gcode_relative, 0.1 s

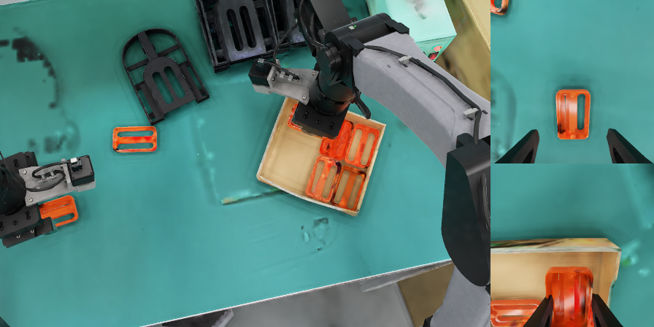R 374 -138 48, 8 11 -99, 83 -55 1, 39. L 317 283 52, 1 -17 -99, -99 -13 1, 70. Camera 81 31 822, 30 -6 -95, -21 -98 0

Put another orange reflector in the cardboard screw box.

T1 G91 G1 X-0.2 Y0.4 Z-0.2 A0.0 B0.0 C0.0 S28.5
T2 G91 G1 X0.0 Y0.0 Z0.0 A0.0 B0.0 C0.0 S69.6
